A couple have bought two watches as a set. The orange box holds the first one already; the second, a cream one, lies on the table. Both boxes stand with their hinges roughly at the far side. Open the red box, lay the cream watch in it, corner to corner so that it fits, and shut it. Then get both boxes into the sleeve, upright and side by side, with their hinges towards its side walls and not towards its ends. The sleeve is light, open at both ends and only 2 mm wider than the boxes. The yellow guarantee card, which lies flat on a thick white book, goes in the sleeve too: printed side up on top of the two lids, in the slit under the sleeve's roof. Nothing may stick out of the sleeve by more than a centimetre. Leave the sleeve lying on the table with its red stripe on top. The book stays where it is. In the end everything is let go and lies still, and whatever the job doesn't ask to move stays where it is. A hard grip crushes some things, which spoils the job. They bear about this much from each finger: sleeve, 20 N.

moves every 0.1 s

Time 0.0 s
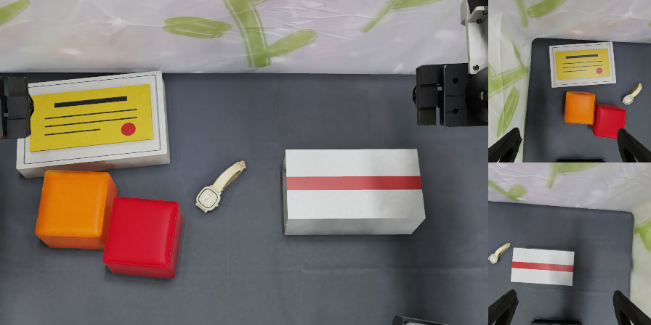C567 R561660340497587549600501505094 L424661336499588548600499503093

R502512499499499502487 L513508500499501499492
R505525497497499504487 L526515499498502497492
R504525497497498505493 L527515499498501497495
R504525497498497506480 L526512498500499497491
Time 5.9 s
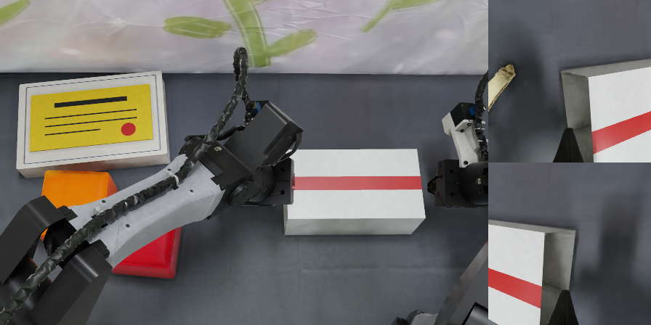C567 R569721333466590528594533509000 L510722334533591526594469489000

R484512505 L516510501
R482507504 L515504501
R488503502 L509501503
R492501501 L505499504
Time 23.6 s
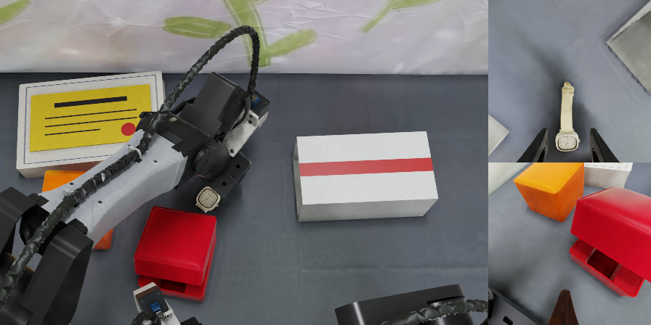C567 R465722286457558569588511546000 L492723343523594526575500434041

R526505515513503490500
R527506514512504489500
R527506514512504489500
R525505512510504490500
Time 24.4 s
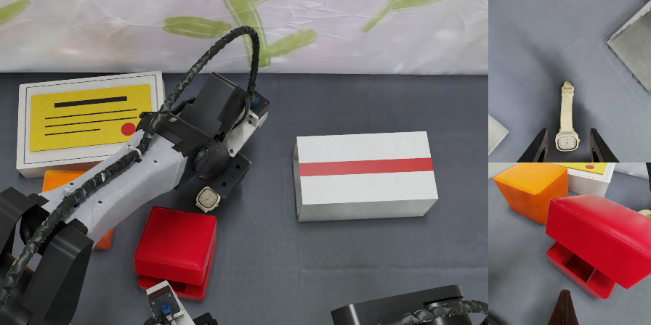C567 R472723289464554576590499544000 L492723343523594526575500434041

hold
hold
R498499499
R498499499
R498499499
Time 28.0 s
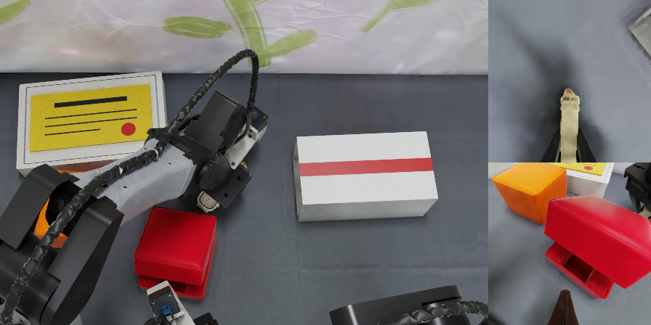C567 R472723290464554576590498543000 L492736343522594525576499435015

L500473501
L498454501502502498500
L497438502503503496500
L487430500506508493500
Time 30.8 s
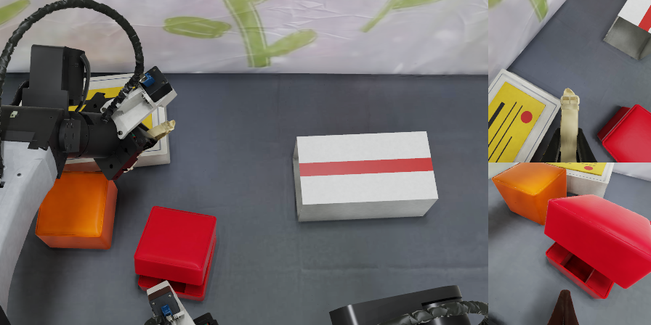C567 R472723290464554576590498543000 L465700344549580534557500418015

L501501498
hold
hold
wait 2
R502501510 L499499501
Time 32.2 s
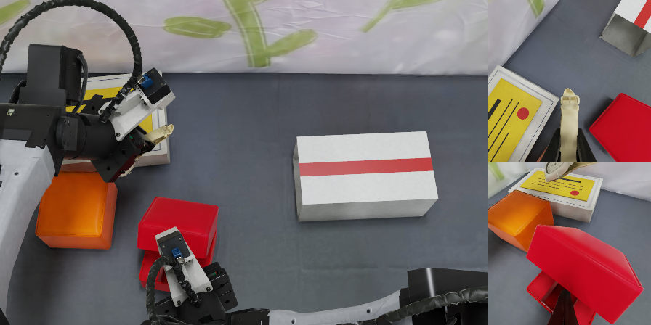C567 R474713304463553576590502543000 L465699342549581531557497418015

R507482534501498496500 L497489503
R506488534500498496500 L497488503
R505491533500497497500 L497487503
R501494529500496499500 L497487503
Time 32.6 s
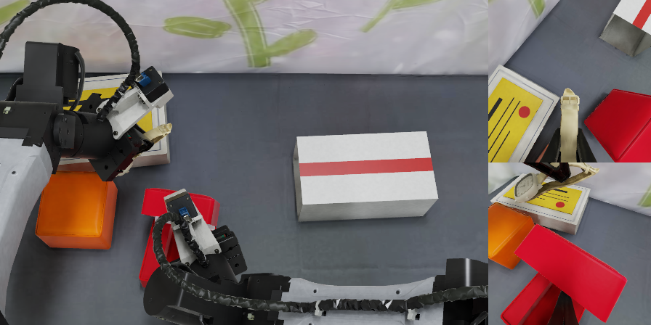C567 R478709317467555576591498541000 L464698342549582531557497418015

R499494525501496501500 L497488502
R496496515501496502500 L496488502
R495497507501497502500 L496487502
R492495491501497502500 L497487503503500499500
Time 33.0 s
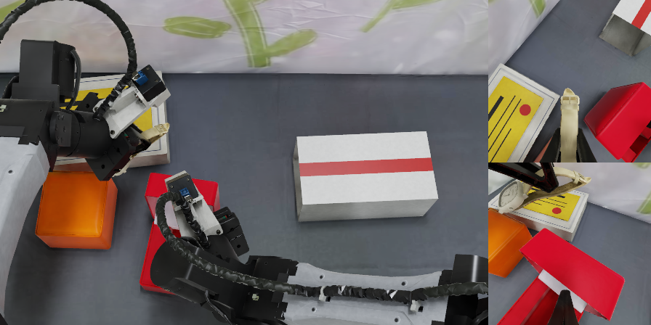C567 R478708321466555576590497543000 L463697342549582531557497418015

R491493479 L497486503503500499500
R497491472497501503500 L493485489503500499500
R505489471493505504500 L488484475503500500500
R511491483493508504500 L488485473
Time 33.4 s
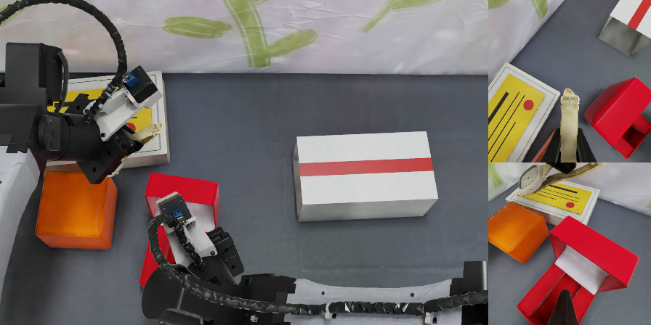C567 R476705312462557573589501546000 L461693339549581534558499418015

R520497490490511504500 L489493464
R527503494486512504500 L489501460
R526504495486510503500 L490505463
R525503494484510505500 L490503461
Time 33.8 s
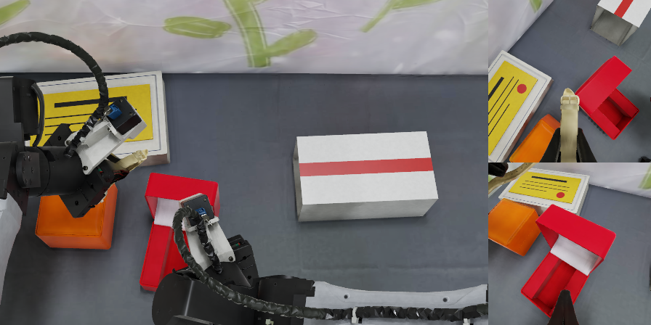C567 R483704309466564569592509538000 L457692328548580535558500419015

R526504494482510505500 L491502459
R523506494484509504500 L492504463
R524505493482509504500 L499511462
R526506491480509505500 L506519462498502499500
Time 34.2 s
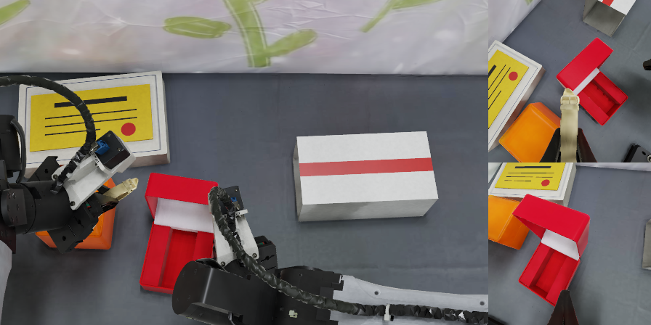C567 R490704307468572562594518528000 L455693317548580535558501419015

R521505493483508504500 L506519469497501499500
R522505491482508505500 L513521479
R524506489480509504500 L520525488
R520505491483508504500 L517525493
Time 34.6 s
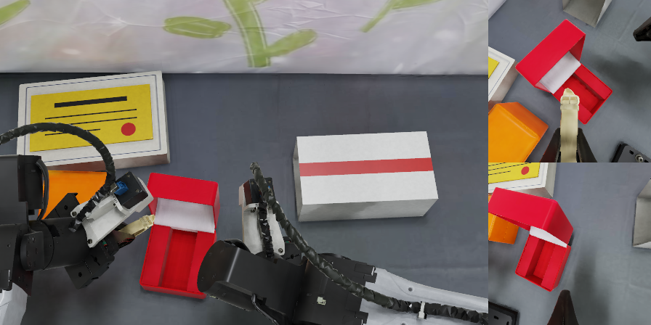C567 R498704306470580552595526516000 L461701307551580530553498415015

R520504490483507504500 L514523500500496500500
R518504490483506504500 L511519508502493501500
R519504491484507504500 L514522507502495501500
R512503492488505503500 L507514509502494501500
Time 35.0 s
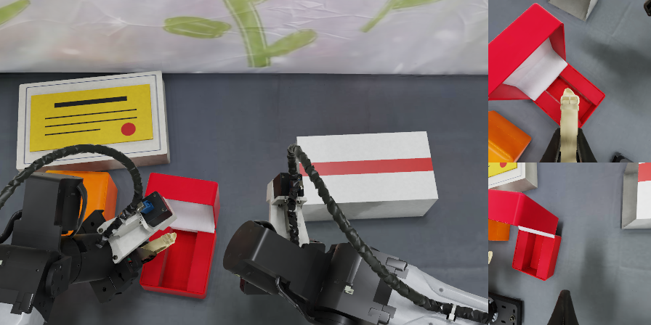C567 R504705304470585543595531505000 L466708305552581528552496415015

R509503492489503502500 L505510511503493501500
R508504493490503502500 L505508511504493501500
R509502495490504502500 L506511508503494501500
R507501495491503503500 L504509508503494501500
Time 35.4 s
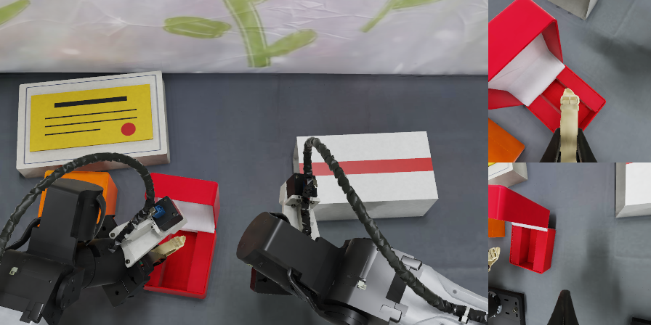C567 R507705303470588537595532500000 L469711305551581529553497415015

R506501496492503502500 L503507510503494501500
R505501496493502502500 L503506510503495501500
R504501496494502502500 L503506509503495501500
R504500497494502502500 L503506508503495501500
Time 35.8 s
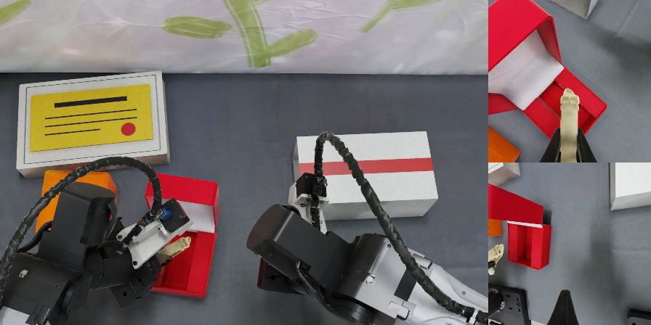C567 R509705302470590532594534495000 L471714305550581530554497416015

R503500498495502502500 L502505508503496500500
R502501499496502502500 L500503509503496500500
R500500499497501501500 L499500509503496500500
L499499508503496501500
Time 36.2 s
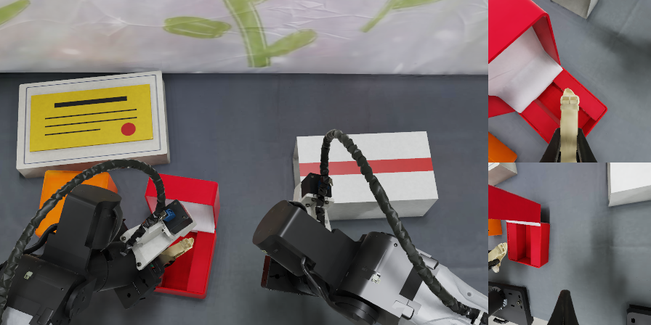C567 R510705301469590530594534493000 L472715305550581530555497416015

L499500508502496501500
L498500508502496501500
L498500506502497501500
L499500504
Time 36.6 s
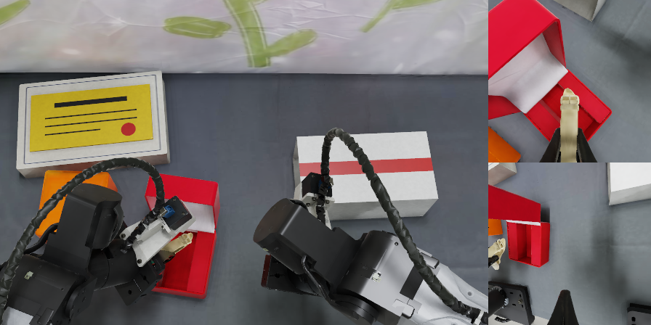C567 R510705301469590530593535492000 L471715307549581533557499418015

L499500502
hold
hold
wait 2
L504508501
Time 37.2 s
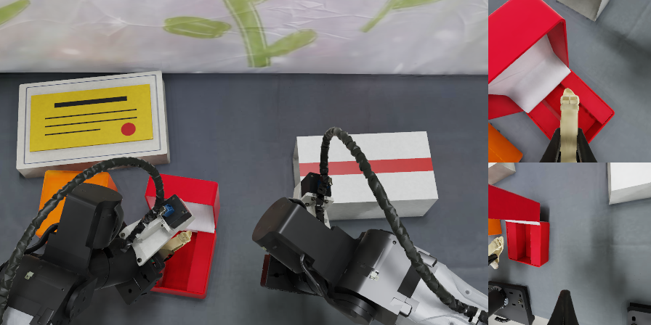C567 R510705301469591529594534492000 L471715307548581534558500418015

L508515503500499500500
L507514503
L507513506
L506510509502497499500
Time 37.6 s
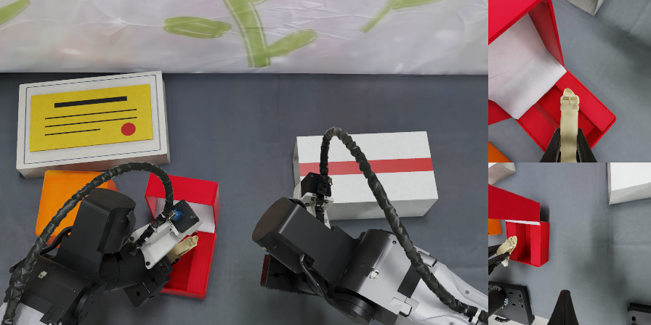C567 R510705301469591529594534492000 L473720307548581533558499418015

L506509509502498499500
L505509507
L505507507
L505507506
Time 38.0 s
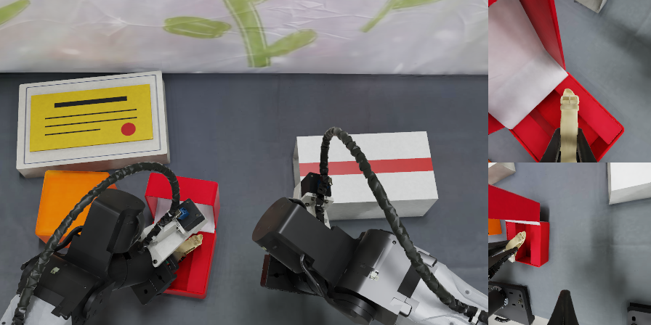C567 R510705301469591529594534492000 L475724309548581533558499419015

L504508505
L504509504
L504509505
L503507504
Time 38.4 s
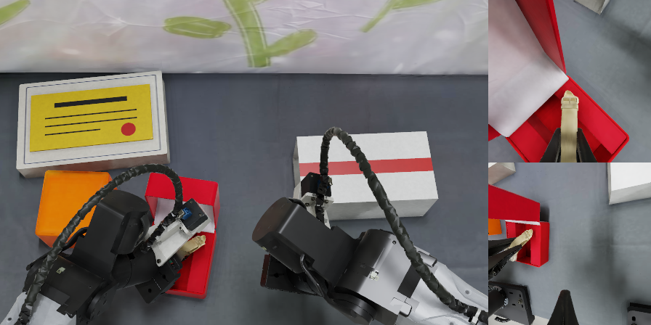C567 R510705301469591529594534492000 L476725310548581534559499419015

L502505503
L501503502
L500503500500499500519
L499503500500499500519
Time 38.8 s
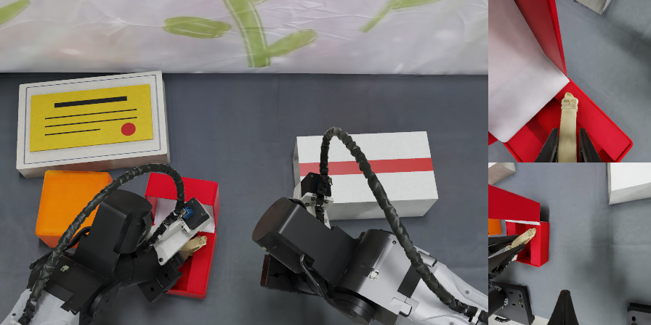C567 R510705301469591529594534492000 L476726310548580535559499419027

L499503500500500500512
hold
hold
hold
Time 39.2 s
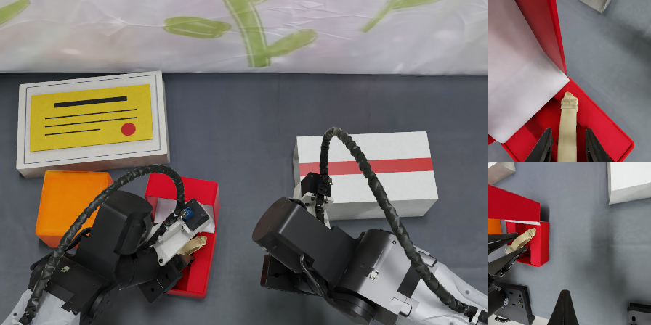C567 R510705301469591529594534492000 L476727310548580535559499419033

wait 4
L500500499500500500495
L500500499500500500495
L500500499500500500492
L500499500500500500492
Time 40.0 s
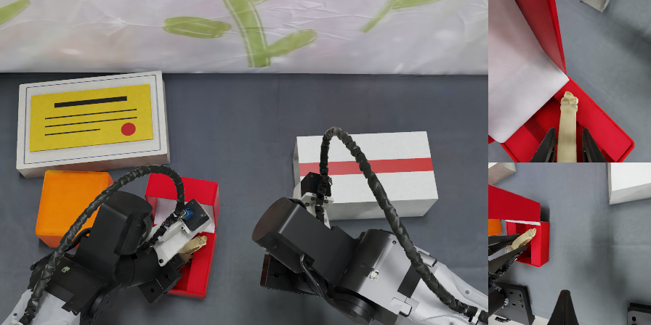C567 R510705301469591529593534492000 L476727310548581535559499419027

L500499500500500500492
L500499500500500500492
L500499500500500500492
L500499500500500500492
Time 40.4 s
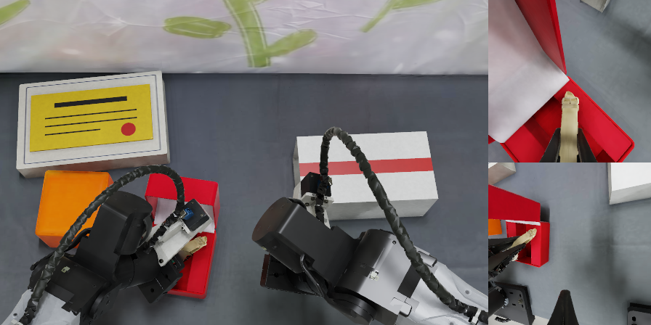C567 R510705301469591529593534492000 L476727310548581535559499419015

L500499500500500500493
L500499500500500500495
L500500500500500500495
L501498501500500500506
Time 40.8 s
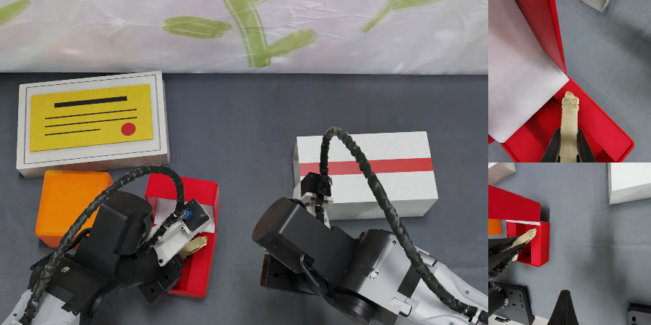C567 R510705301469591529593534492000 L476727310548581535559499419015

L503497501
L504498502
L504499504
L504499504
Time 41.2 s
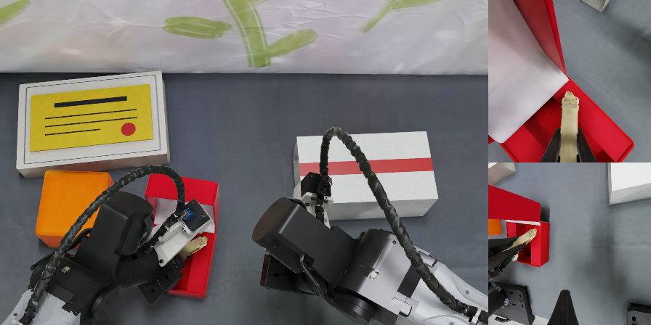C567 R510705301469591529593534492000 L476727310548581535559499419015

L504499504
L503498504501499500519
L503498504500499500519
L502498504500499500512
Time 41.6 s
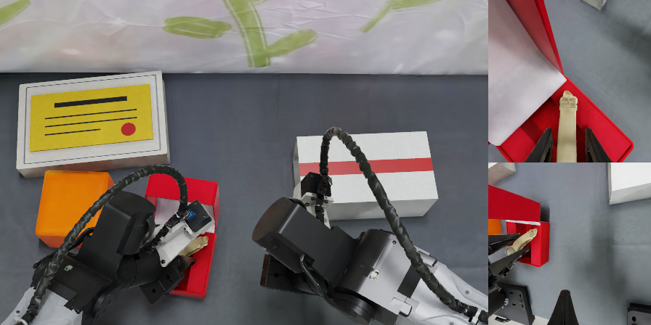C567 R510705301469591529593534492000 L477728310548581533558499419033

L502497505
L502496505
L502496505
L501497504
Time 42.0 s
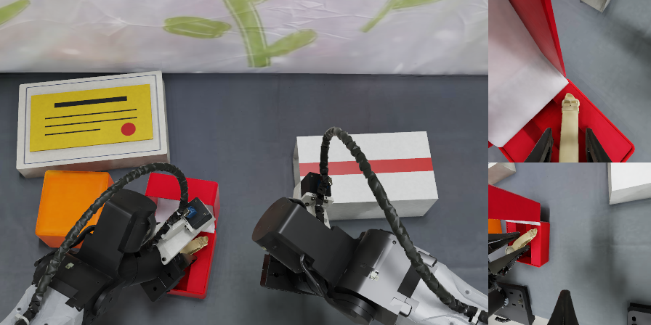C567 R510705301469591529593534492000 L477727310548581534559499419033

L501499502
hold
hold
hold
L500500499500500500495
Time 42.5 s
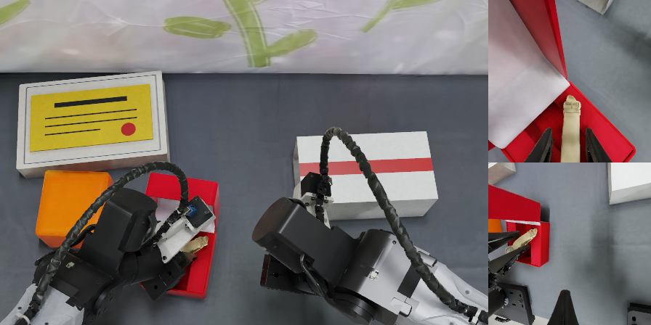C567 R510705301469591529593534492000 L477727311548581535559499419033

L500500499500500500495
L500500500500500500492
L499500500500500500492
L499500500500500500492
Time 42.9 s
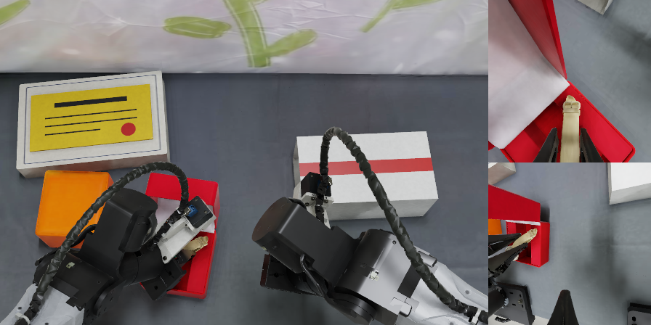C567 R510705301469591529593534492000 L477727311548581534559499419022

L500500500500500500492
L500500499500500500492
L500500499500500500492
L499500500500500500493
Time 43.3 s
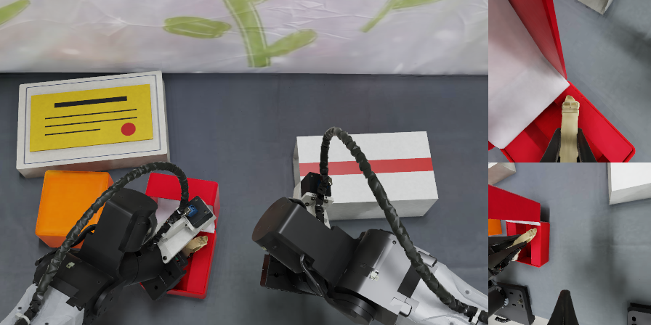C567 R510705301469591529594534492000 L477727311548581534559499419015

L499500500500500500495
L500500500500500500495
L500500499500501500506
hold
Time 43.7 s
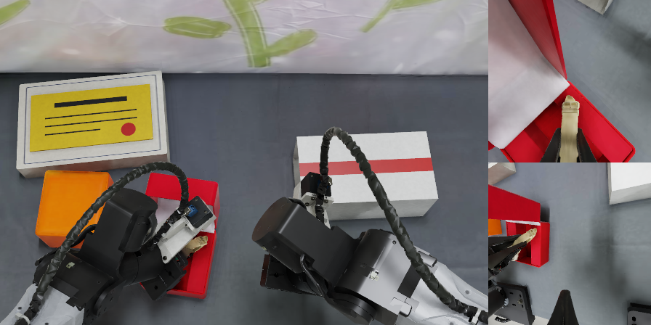C567 R510705301469591529594534492000 L477727311548581534559499419015

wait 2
L501498500
L502496500
L503497501
L505498502
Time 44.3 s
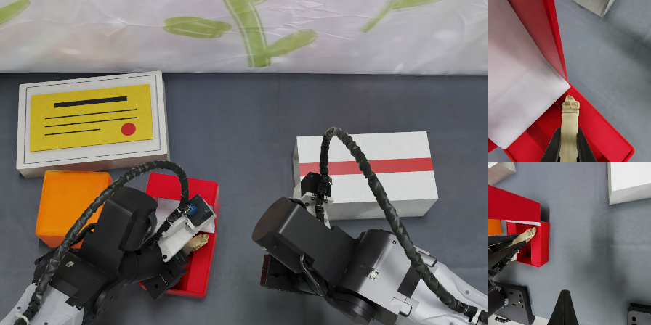C567 R510705301469591529594534492000 L477726311548581535559500419015

L503502502
L503505501
L502503503
L502502502
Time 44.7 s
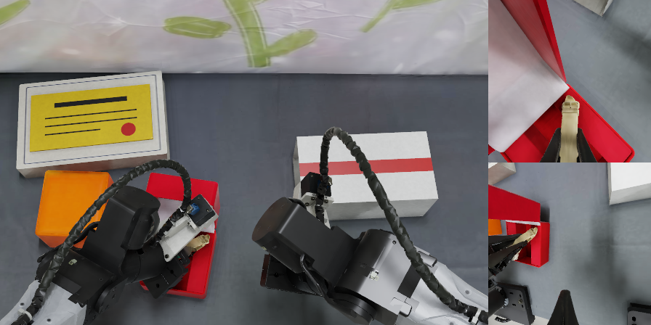C567 R510705301469591529594534492000 L478727311548581534559499419015

L502502502
L501502501
L501502501
L501502500
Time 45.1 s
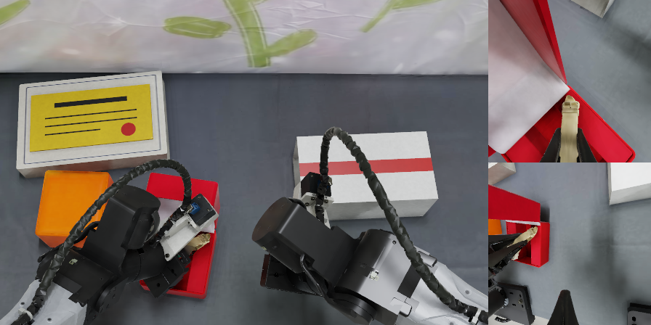C567 R510705301469591529594534492000 L478727312548581534559500419015

L501502500
hold
L499502500
L499502500
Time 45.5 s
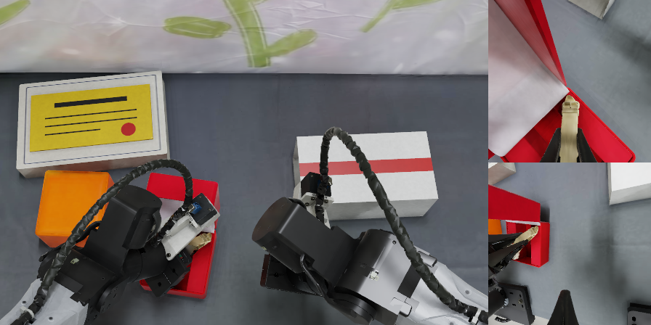C567 R510705301469591529594534492000 L479727312548581534559500419015

L499502499
L499502499
L499502499
L499502499
L499502499
L499501499
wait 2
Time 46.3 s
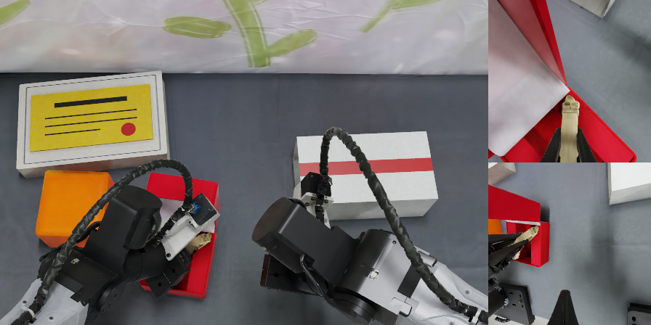C567 R510705301469591529594534492000 L478727312548581535559500419015

L499501499500500500519
L500501499500500500519
L500500499500500500512
hold
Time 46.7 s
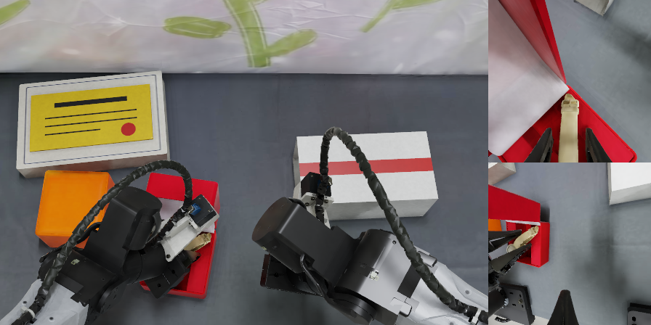C567 R510705301469591529593534492000 L478728312548581534559499419033

hold
hold
hold
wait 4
L495490497
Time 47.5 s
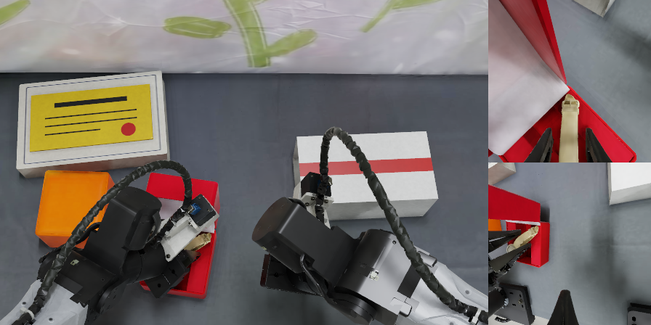C567 R510705301469591529593534492000 L478727312548581535559499419033

L490480493
L477472492500503501500
L467470493499507502500
L460481494496513503495
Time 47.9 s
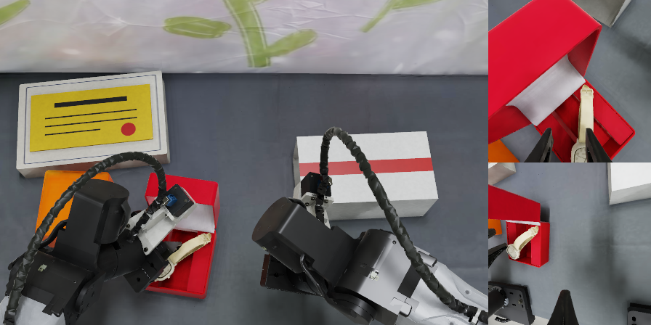C567 R510705301469591529593534492000 L472719313547579540562503422033

L460491490494519504495
L464495489494524503493
L482498486495523501500
L486493492498526499492
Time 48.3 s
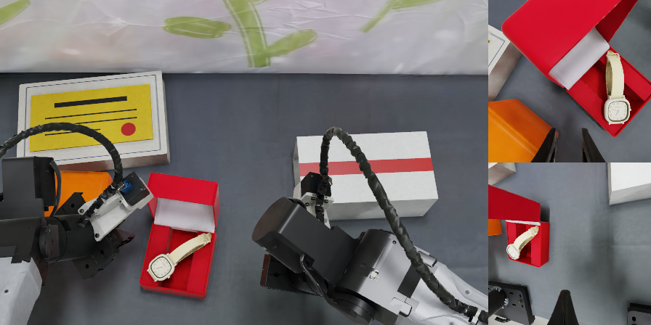C567 R510705301469591529593534492000 L456717315544584532557501418025

L484489499499527499493
L477486507499524499495
L488486517499526499492
L501487521499528499495
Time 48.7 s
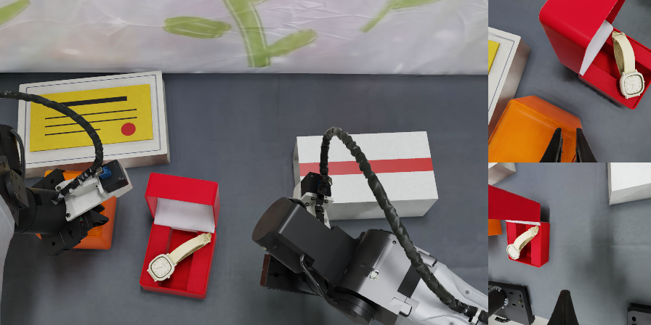C567 R510705301469591529593534492000 L447714320547586522540502409015

L507486521499524498495
L515489523498521498495
L521491521496518499495
L525491525495517499500
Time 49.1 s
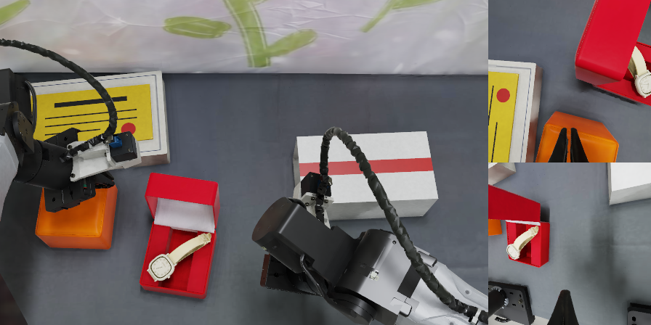C567 R510705301469591529593534492000 L451710333549586512517505402005

L517494516495512499500
L521497511494510500495
L528498507493510500495
L532497509493510500500
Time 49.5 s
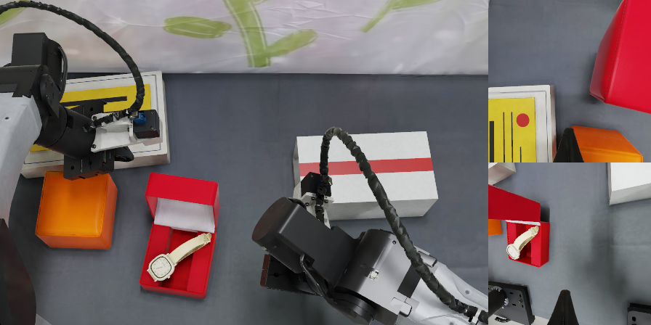C567 R510705301469591529593534492000 L458708340549587507504505400000

L536499501493506500500
L537501490493501500500
L535502486493499500506
L528501475495498499500
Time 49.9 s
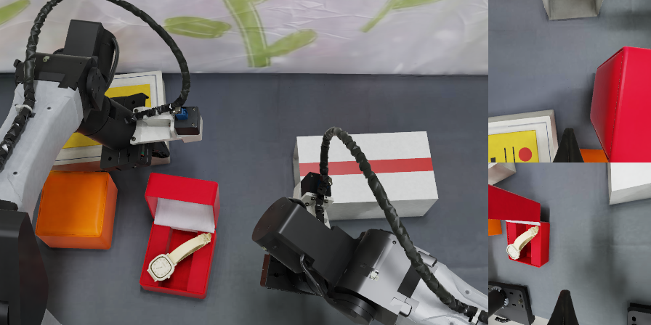C567 R510705301469591529593534492000 L471708340549587501497503400000

L519500465496497499500
L510498469497496499500
L503495468497497499500
L498498461495498499500
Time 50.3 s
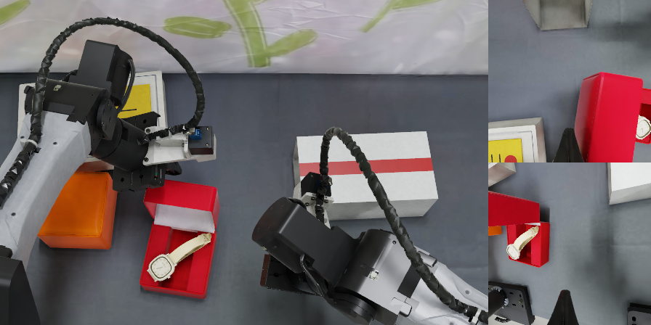C567 R510705301469591529593534492000 L474706333550587504500505400000

L496501463494499500500
L495504454493500500500
L494508451492500501500
L494508457492500501500
